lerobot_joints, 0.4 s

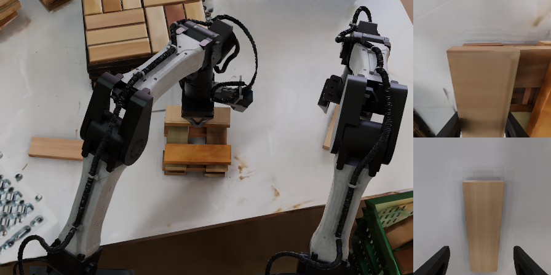R joints -13 121 93 -58 1 8, 406 -320 49, 6 -3 -100, -35 -94 0, 70. L joints -31 130 112 -73 -1 59, 377 8 75, 0 2 -100, -100 0 0, 46. Camera -297 -30 1112, 51 1 -86, 3 -100 0
{"right_j1.pos": -12.5, "right_j2.pos": 121.4, "right_j3.pos": 92.6, "right_j4.pos": -57.7, "right_j5.pos": 0.6, "right_j6.pos": 7.9, "right_grip.pos": 74, "left_j1.pos": -30.6, "left_j2.pos": 129.6, "left_j3.pos": 112.0, "left_j4.pos": -73.0, "left_j5.pos": -0.8, "left_j6.pos": 59.2, "left_grip.pos": 49}

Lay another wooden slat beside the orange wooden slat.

{"right_j1.pos": -12.7, "right_j2.pos": 126.3, "right_j3.pos": 93.0, "right_j4.pos": -56.3, "right_j5.pos": 0.0, "right_j6.pos": 7.4, "right_grip.pos": 74, "left_j1.pos": -30.1, "left_j2.pos": 128.8, "left_j3.pos": 107.4, "left_j4.pos": -68.7, "left_j5.pos": 0.5, "left_j6.pos": 58.8, "left_grip.pos": 0}
